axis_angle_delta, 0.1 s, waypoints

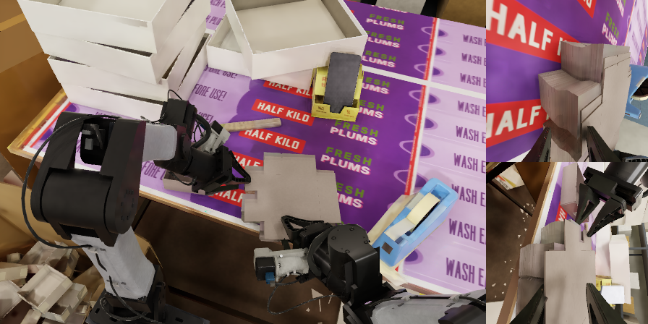R 230 44 82, 54 74 -40, 44 15 88, 39. L 311 169 62, 35 -66 -66, 19 -65 74, 36. Camera -118 1 764, 55 21 -81, 35 -94 0

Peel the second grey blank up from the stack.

right position: 0.0 0.0 0.0; rotation: -0.18 -0.85 -0.50 0.5; gripper: 3.9
left position: -1.4 -0.4 -0.3; rotation: 0.58 0.81 0.07 2.7; gripper: 3.5
